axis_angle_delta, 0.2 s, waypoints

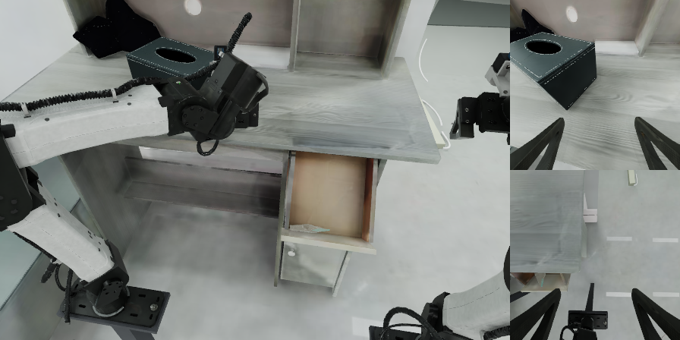R 276 -349 433, 48 2 -88, 2 -100 -1, 94. L 335 138 412, 90 18 -41, 18 -98 -4, 94. Camera -242 -23 793, 71 12 -70, 16 -99 0

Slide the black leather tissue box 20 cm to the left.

left position: 2.8 -1.6 0.6; rotation: 0.03 -0.92 0.39 6.4
